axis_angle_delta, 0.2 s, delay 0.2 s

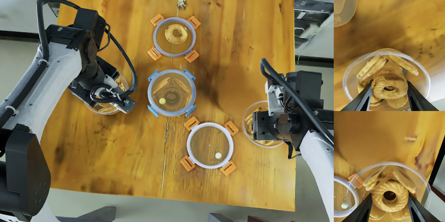R 306 -238 54, 19 1 -98, 11 -99 1, 57. L 365 173 53, -6 -7 -100, -85 53 1, 57. Camera 155 2 782, 23 1 -97, 7 -100 1

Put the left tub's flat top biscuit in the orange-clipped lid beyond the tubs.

right position: 0.4 0.1 1.4; rotation: 0.37 0.61 0.71 0.3; gripper: 5.4
left position: 0.3 -0.1 1.8; rotation: -0.37 -0.09 0.92 0.7; gripper: 5.4
